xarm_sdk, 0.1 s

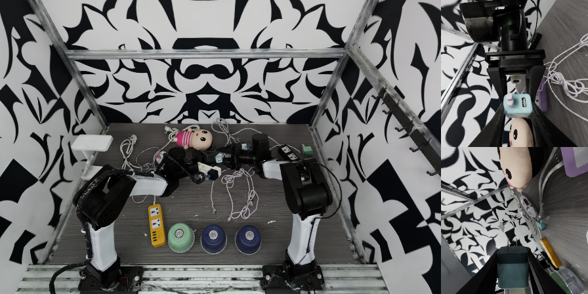R 425 -60 151, 28 93 -22, -44 -9 -90, 41. L 403 -45 160, 51 -84 -18, -42 -6 -90, 40. Camera -124 -55 883, 63 -1 -78, -1 -100 1
right.set_servo_cartesian([424.8, -59.9, 150.7, -104.1, 22.6, -22.0])
right.set_gripper_position(387)
left.set_servo_cartesian([403.0, -44.7, 159.8, -101.5, -22.7, -144.2])
left.set_gripper_position(378)

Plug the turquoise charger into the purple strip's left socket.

right.set_servo_cartesian([420.8, -63.0, 146.5, -114.4, 37.1, -27.6])
right.set_gripper_position(234)
left.set_servo_cartesian([403.5, -45.3, 165.9, -110.2, -37.5, -140.7])
left.set_gripper_position(237)
